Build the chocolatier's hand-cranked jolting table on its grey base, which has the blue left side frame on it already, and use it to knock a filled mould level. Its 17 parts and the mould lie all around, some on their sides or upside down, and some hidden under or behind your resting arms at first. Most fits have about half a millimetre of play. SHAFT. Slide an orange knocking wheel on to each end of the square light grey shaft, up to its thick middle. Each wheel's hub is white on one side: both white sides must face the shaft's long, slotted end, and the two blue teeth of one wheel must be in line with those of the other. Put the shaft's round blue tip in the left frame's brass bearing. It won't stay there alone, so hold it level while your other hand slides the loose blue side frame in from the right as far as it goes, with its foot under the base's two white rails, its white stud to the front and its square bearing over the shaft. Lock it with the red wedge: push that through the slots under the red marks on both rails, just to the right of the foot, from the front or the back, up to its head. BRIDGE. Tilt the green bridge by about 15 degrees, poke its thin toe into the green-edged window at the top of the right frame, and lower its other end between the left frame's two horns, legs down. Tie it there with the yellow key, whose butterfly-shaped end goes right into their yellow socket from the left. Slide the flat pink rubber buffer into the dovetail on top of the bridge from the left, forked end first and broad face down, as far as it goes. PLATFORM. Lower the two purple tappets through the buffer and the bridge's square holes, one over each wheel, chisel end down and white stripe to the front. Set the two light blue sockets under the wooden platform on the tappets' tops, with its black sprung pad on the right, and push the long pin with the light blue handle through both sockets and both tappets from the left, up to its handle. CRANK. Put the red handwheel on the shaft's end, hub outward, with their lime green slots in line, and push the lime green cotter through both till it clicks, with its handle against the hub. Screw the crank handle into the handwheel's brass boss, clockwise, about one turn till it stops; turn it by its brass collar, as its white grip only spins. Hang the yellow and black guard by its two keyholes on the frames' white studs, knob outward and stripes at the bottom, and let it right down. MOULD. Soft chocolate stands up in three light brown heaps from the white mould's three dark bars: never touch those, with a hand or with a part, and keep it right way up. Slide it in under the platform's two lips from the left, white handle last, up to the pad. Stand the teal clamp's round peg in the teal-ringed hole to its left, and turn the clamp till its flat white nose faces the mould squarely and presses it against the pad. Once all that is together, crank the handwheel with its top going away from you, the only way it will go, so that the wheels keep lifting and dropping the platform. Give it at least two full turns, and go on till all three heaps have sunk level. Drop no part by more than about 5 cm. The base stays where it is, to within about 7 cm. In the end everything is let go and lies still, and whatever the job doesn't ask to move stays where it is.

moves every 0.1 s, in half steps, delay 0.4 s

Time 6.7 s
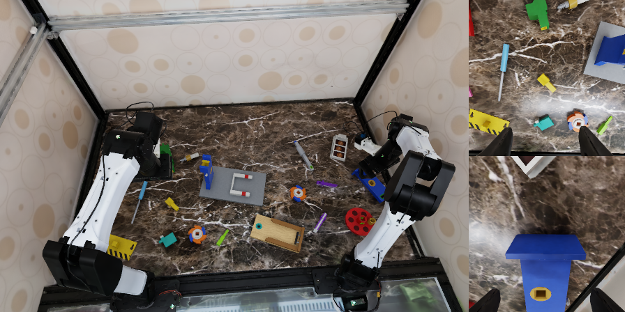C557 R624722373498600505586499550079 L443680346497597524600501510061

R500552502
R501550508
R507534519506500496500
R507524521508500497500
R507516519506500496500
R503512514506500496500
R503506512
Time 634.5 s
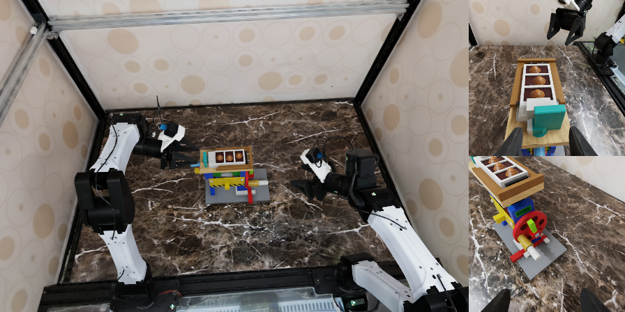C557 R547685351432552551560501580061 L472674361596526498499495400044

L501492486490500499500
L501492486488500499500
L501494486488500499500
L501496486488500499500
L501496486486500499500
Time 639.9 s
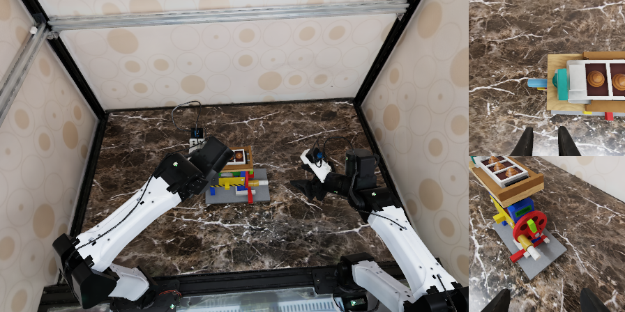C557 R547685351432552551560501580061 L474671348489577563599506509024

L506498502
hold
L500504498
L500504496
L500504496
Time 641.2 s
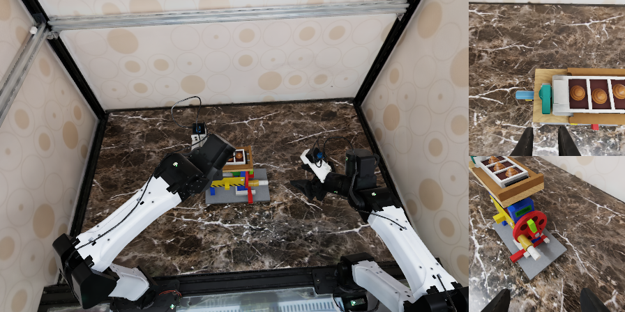C557 R547685351432552551560501580061 L478669351494574567600500509024

L499514514
L499506516506500498500
L499504520508498499500
L498506522508498499500
L496504524508498499500
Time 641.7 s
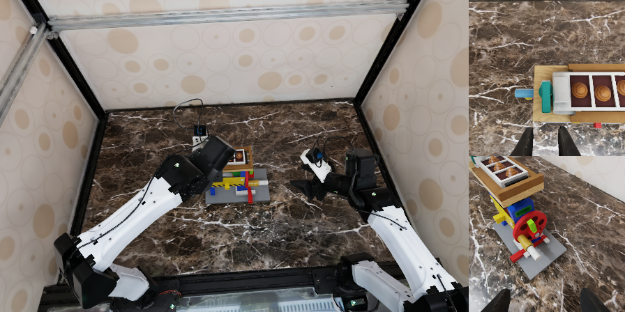C557 R547685351432552551560501580061 L478671351494575566600502508024

L494504526508496499500
L492502524508496499500
L494504524508496499500
L492506524508496499500
L492504522506496498500
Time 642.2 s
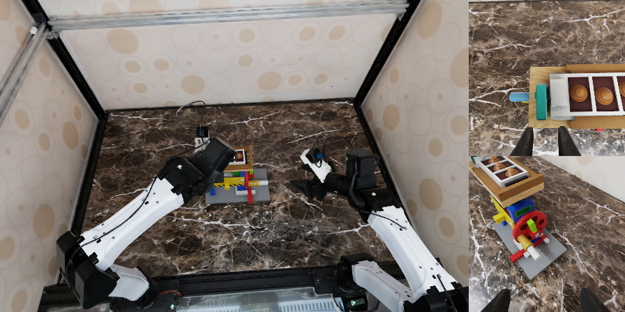C557 R547685351432552551560501580061 L478674353494574567600502506024

L492502522506496498500
L495500520506496498500
L495502516506496498500
L495502514
L493500512
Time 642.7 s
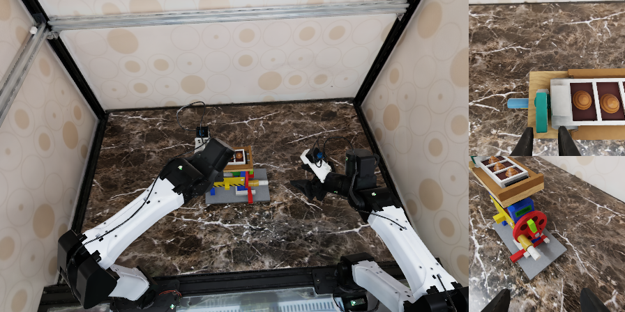C557 R547685351432552551560501580061 L478675355495572569600501507024

L493496512
L493496512
L491496511
L493498510
L496498506
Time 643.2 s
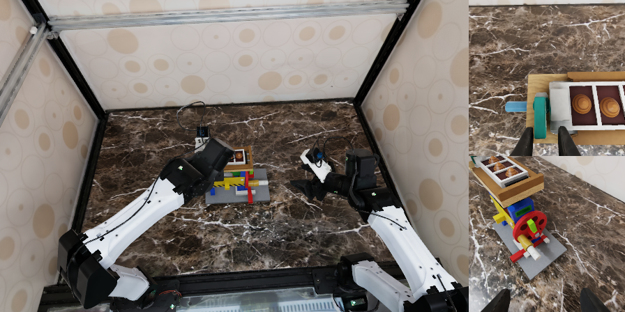C557 R547685351432552551560501580061 L478676356495572569600501506024

L496500504
L496500502
hold
hold
hold
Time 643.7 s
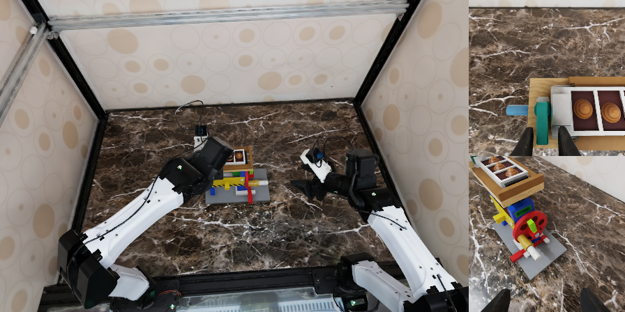C557 R547685351432552551560501580061 L478676357495571570600500508024

hold
L500500500500500502476
L500500500500500500476
L500500500500502500491
L502500500500502500492
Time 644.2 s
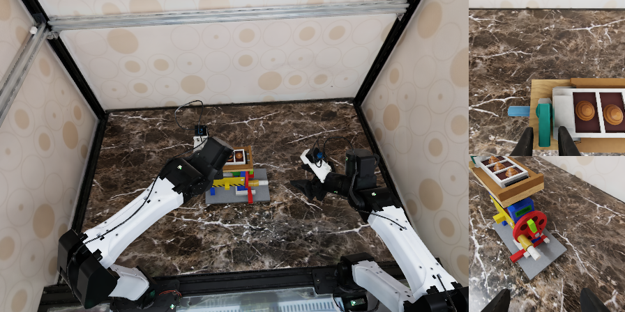C557 R547685351432552551560501580061 L477676357494570571600500508017

L502500500500502500492
L502500500498500500492
hold
hold
hold
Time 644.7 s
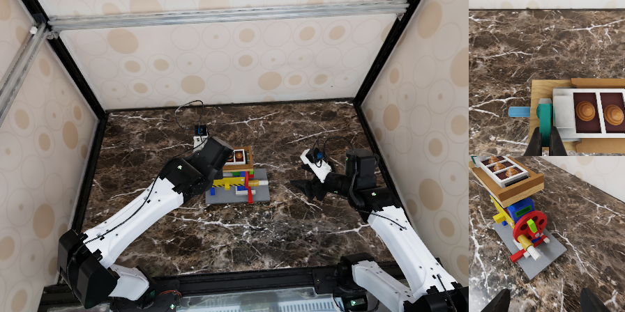C557 R547685351432552551560501580061 L477676357494570571600501508008

hold
L500500500498506500492
L498502500498512500492
L496502500498528500492
L496502498498540500492
L496502496500550500492
L496502498500554502492
L498502498500556502492
L498502498502558504492
L498502498502558504492
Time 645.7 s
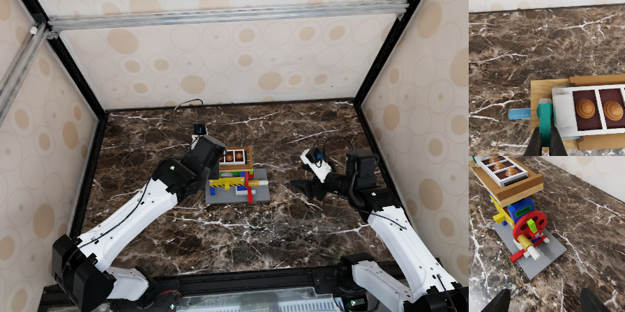C557 R547685351432552551560501580061 L476676358507571570600499491009

L498502498504560504492
L500502498504560502492
L500502496504560502492
L500502496504560502492
L502502498504560502492
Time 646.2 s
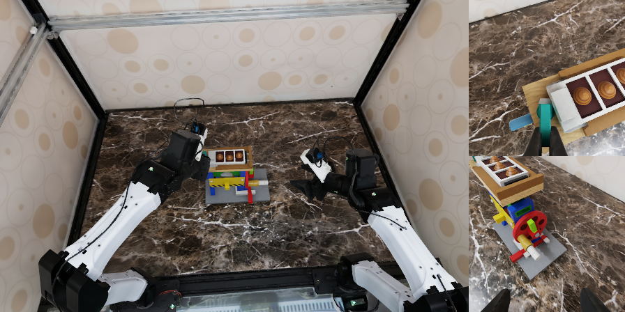C557 R547685351432552551560501580061 L475676358527572564593499463009

L502502498504560502492
L504502498504560504492
L504500498504560502492
L504502498504560502492
L504502498504560502492
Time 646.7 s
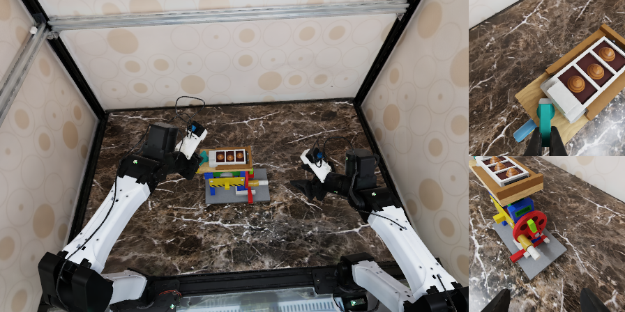C557 R547685351432552551560501580061 L473676359547571552576498435009

L504502496504560500492
L504502496504560500492
L504502496504560500492
L504502496504560500492
L504502496504560498492
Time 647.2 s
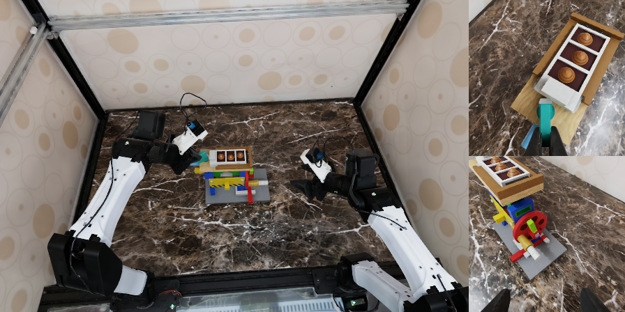C557 R547685351432552551560501580061 L472675361561572534551498414009

L504502494506552498492
L504502494506546496492
L505502492506536496492
L504502494502528496492
L505502492502518496492
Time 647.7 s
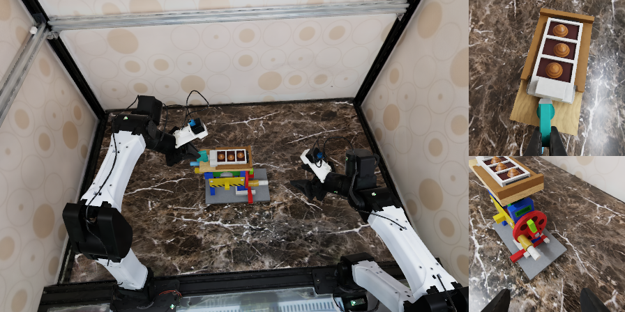C557 R547685351432552551560501580061 L472675363568572512521497402009

L505502492500512496492
L505502492498508496492
L504502494498506496492
L504502496496504496492
L504502496496502496492
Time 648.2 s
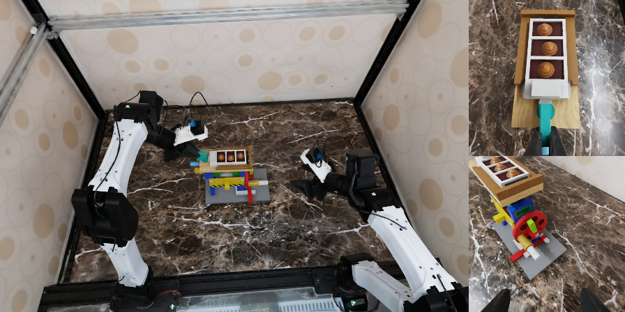C557 R547685351432552551560501580061 L472675363569572505506501400008

L504502496
L504502496
L504502496
L504500496
L504500496
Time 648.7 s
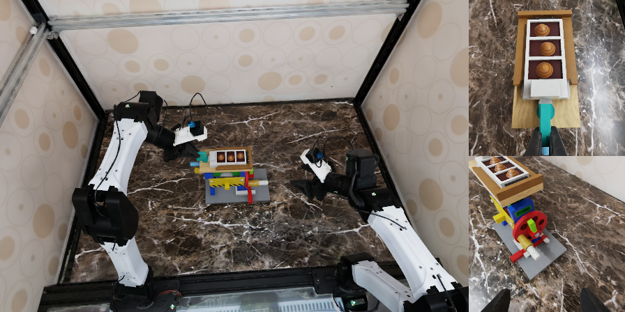C557 R547685351432552551560501580061 L472675363570572504504502400009

L504500496
L504500496
L504500496
L502500496
L502500498498500500514
L502500498498500500511
L496494498498500500509
L490484499
L472460498
L456442499506500498500
L460450499506500498500
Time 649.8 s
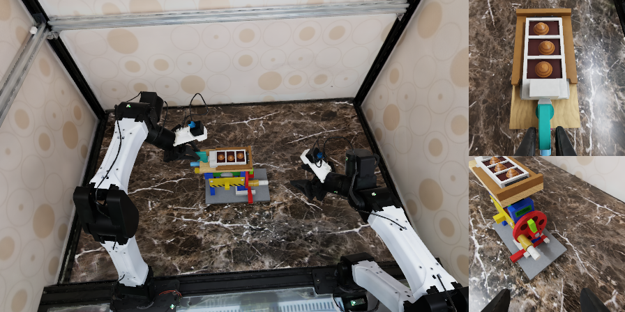C557 R547685351432552551560501580061 L472677362570572501504498400020

L474468492
L493486487
L499490492
L500490498
L500488500
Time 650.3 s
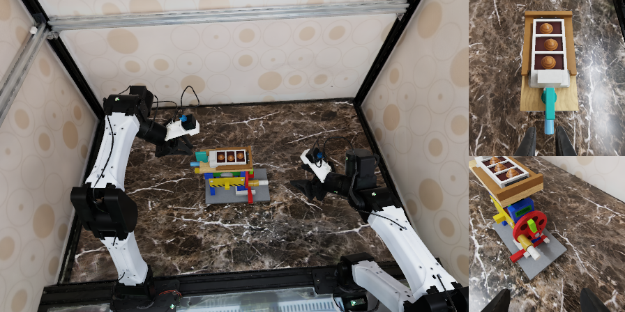C557 R547685351432552551560501580061 L467671363570572503505500400020

L500488502
L498488500
L498492500
L498494500
L498496500
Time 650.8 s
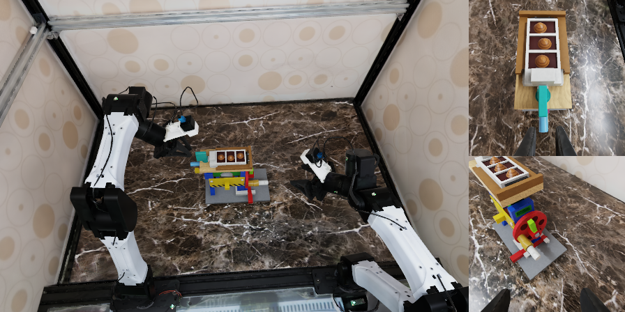C557 R547685351432552551560501580061 L467670362570572501503499400020

L498496500
L498496500
L498496500
L500496498
hold
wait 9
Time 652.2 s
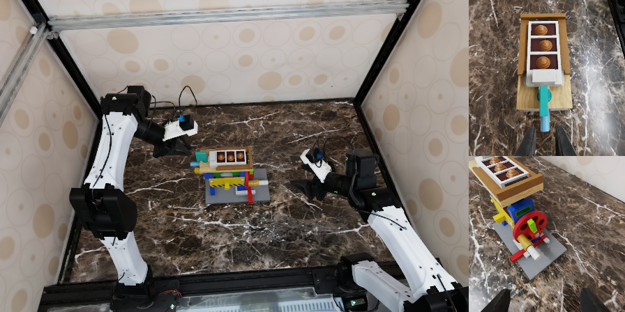C557 R547685351432552551560501580061 L467669362570571502503500400020

R494510506490510505500 L492502499500494498500
R487520509479520513500 L484502499500486498500
R481538517462538525500 L462504493502470494500
R476554522447552534500 L446502492507456490500
R474558526441566542495 L435508485511444487500
R476550530441574548495 L433510487515438485500
R476542530444578552491 L435522485515436483500
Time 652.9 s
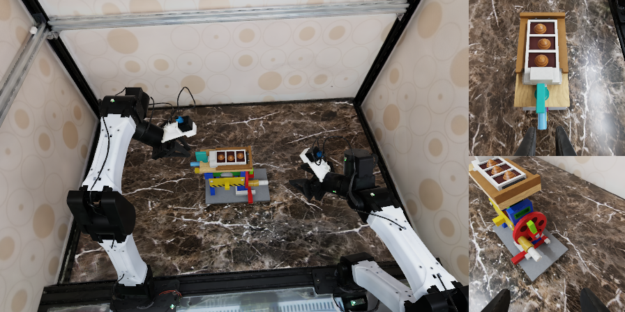C557 R545687351432553551565509576061 L464670360570571505509499400020

R480536531446582556494 L437530488517436481500
R480532527450582561491 L443542484517438479500
R480528523451584565494 L445548482520438477500
R483524519455584569491 L458538493519450481500
R483522515457584573494 L466524504519462485500
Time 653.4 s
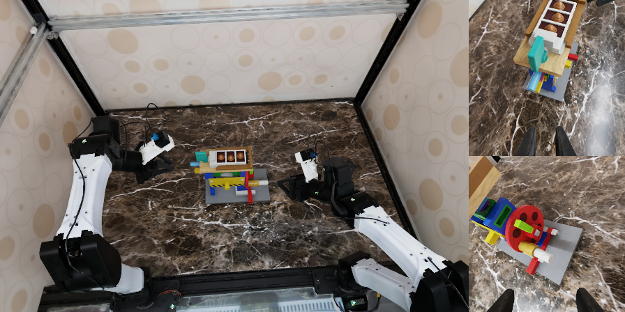C557 R538700352439558554579550536051 L451675349568564535546499411020

R487516513459582575494 L479502521515480491500
R489512511461580577500 L484498523510488495500
R493504510464576578500 L490494523508494499500
R495502508469570574500 L493500518504496500500
R495504516478558563500 L493502514
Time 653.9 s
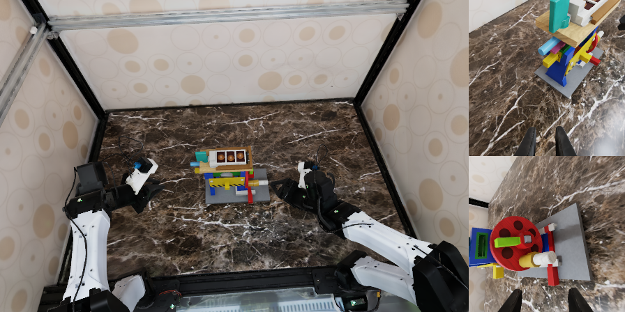C557 R532708350444556561559578482039 L444684341560554559571498429020

R492504526482548551500 L493502512
R494504532492534535500 L495504510
R492498532498522522500 L495504508
R496490526505514514500 L496506506
R499486518505510508500 L498506502
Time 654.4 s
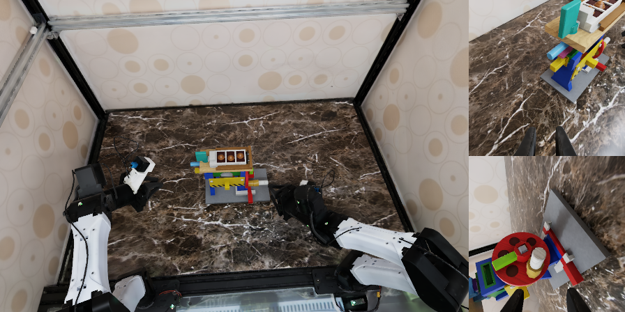C557 R529712350448551569516585450037 L443683343559552561572500431020

R499484514508508507500 L498504500
R501488512506508504500
R501490512506506502500
R501492510504506500500
R503494508504504500500
